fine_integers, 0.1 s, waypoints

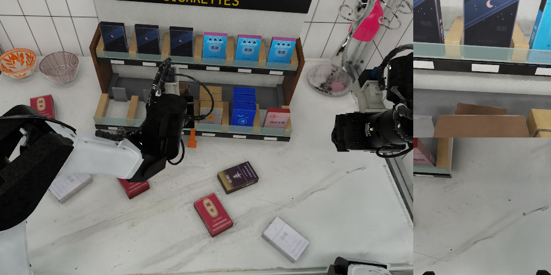R 263 -334 221, 50 -2 -86, -2 -100 1, 68. L 432 22 170, 98 -10 -19, -9 -99 6, 49. Camera -120 3 742, 59 -7 -80, -5 -100 5
26322,-33392,22065,30187,-264,8141,6762,43174,2237,17047,23459,-420,19252,4905

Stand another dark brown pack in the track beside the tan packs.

26293,-33373,22002,30227,-285,8050,6822,44562,1970,17847,22933,-318,19803,3910
